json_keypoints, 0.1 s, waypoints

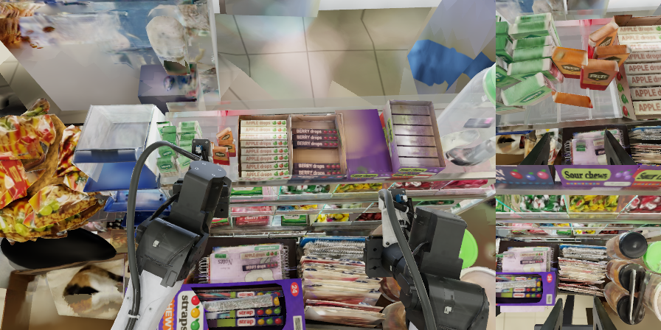R 276 -257 460, 50 0 -87, 0 -100 0, 27. L 406 68 464, 70 -5 -72, -7 -100 0, 49. Camera 140 -11 1132, 41 -1 -91, -3 -100 -1
{"right": {"points": [216.7, -257.3, 564.2, 276.4, -234.0, 460.0, 276.6, -280.8, 460.2]}, "left": {"points": [322.8, 73.4, 549.3, 404.2, 33.3, 463.5, 408.8, 102.4, 463.5]}}

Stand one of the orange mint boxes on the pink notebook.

{"right": {"points": [216.3, -256.4, 564.7, 276.1, -233.9, 460.4, 275.7, -280.6, 460.6]}, "left": {"points": [321.5, 73.5, 550.0, 404.2, 33.7, 465.5, 408.5, 102.0, 465.3]}}
